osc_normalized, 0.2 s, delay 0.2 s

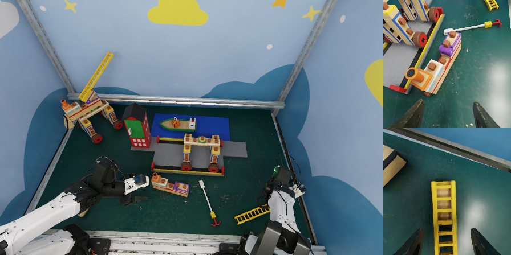R 184 -456 44, 14 -43 -89, -94 -35 2, 57. L 195 92 109, 25 -74 -62, -97 -24 -11, 61. Camera -115 -76 901, 62 -1 -78, 3 -100 3

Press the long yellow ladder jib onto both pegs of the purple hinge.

[0.008, -0.017, -0.030, 0.005, -0.003, -0.010, -0.25, 0.000, 0.000, 0.000, 0.000, 0.000, 0.000, -0.34]
